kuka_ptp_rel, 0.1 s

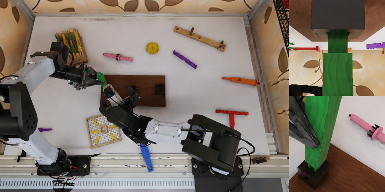R joints 68 111 55 26 38 8, 276 101 106, 83 40 -39, 50 -84 19, 103. L joints -1 109 71 -52 59 -89, 332 160 113, -1 -85 -52, 100 -2 0, 20. Camera 7 -18 856, 33 0 -94, 0 -100 0

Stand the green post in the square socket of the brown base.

L: PTP_REL {A1 0.00, A2 0.17, A3 -0.16, A4 0.25, A5 -0.12, A6 0.02}
L: GRIP(0.0)
